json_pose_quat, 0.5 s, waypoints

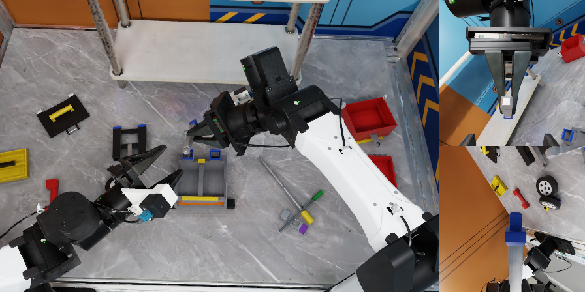R 286 -1 255, 1 82 -57, -50 -49 -71, 10. L 224 41 266, 71 -71 -1, -51 -50 -70, 53. Camera -43 -40 890, 43 -1 -90, 2 -100 2
{"right": {"position": [0.286, -0.001, 0.255], "rotation": [0.448, -0.856, 0.230, 0.116], "gripper": 0.010}, "left": {"position": [0.224, 0.041, 0.266], "rotation": [0.002, 0.502, -0.501, 0.705], "gripper": 0.053}}

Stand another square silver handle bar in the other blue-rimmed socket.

{"right": {"position": [0.287, 0.000, 0.252], "rotation": [0.444, -0.858, 0.231, 0.117], "gripper": 0.000}, "left": {"position": [0.227, 0.038, 0.267], "rotation": [0.004, 0.501, -0.501, 0.706], "gripper": 0.054}}
